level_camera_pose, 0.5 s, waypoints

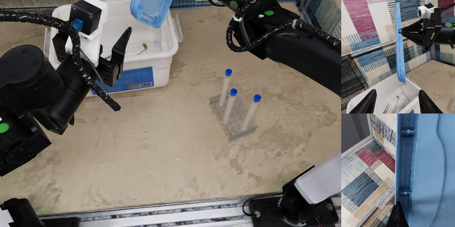R -10 275 522, -79 -27 55, 20 74 65, 0. L -104 343 376, 39 -5 92, 90 26 -36, 60. Camera 714, 0 86 51, 100 0 0
R497569381421473555520574565000 L474586344539495592590526464060

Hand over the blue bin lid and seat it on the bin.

R499560378423462552517566573000
